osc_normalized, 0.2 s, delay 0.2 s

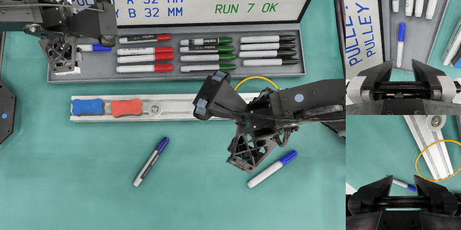R -64 -147 106, -6 -1 -100, 87 -49 -5, 45. L 151 224 89, 22 2 -98, -97 -11 -22, 38. Camera -130 1 681, 20 0 -98, 0 -100 -1

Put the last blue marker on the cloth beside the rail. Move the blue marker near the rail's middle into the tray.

[-0.022, -0.021, -0.003, -0.006, -0.005, 0.088, -0.39, -0.093, -0.059, 0.001, -0.002, 0.020, 0.076, -0.39]
